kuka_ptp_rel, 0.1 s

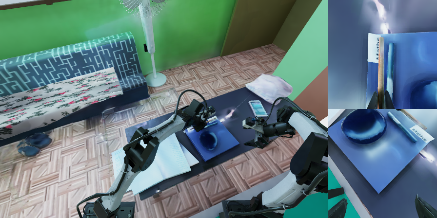R joints -26 105 77 -68 -38 -101, 324 -352 104, 21 60 -78, 95 -30 2, 89. L joints -44 142 120 -27 14 18, 431 -159 63, 30 -61 -73, -91 -41 -4, 8. Camera -40 50 802, 62 2 -79, -1 -100 -3

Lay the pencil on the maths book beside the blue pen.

R: PTP_REL {A1 -0.01, A2 0.06, A3 -0.66, A4 0.95, A5 -0.03, A6 0.09}
R: GRIP(89.4)
L: PTP_REL {A1 0.04, A2 0.18, A3 -0.04, A4 0.27, A5 0.09, A6 0.15}
L: GRIP(2.2)
